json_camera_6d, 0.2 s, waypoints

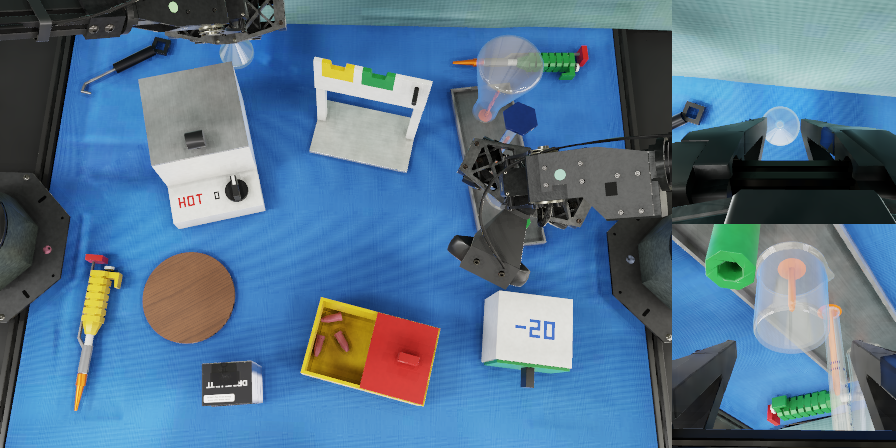R 230 -52 780, 15 -3 99, -89 -45 12, 62. L -147 -282 840, -3 -25 97, 100 -7 1, 28. Camera 819, 1 -27 -96
{"right": {"position": [0.230, -0.052, 0.780], "rotation": [-0.438, 0.894, 0.096, -0.886, -0.447, 0.122], "gripper": 0.062}, "left": {"position": [-0.147, -0.282, 0.840], "rotation": [-0.067, -0.964, -0.256, 0.997, -0.072, 0.012], "gripper": 0.028}}

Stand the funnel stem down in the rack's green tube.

{"right": {"position": [0.230, -0.053, 0.780], "rotation": [-0.438, 0.894, 0.096, -0.886, -0.447, 0.122], "gripper": 0.063}, "left": {"position": [-0.150, -0.281, 0.856], "rotation": [-0.060, -0.967, -0.246, 0.997, -0.069, 0.028], "gripper": 0.027}}
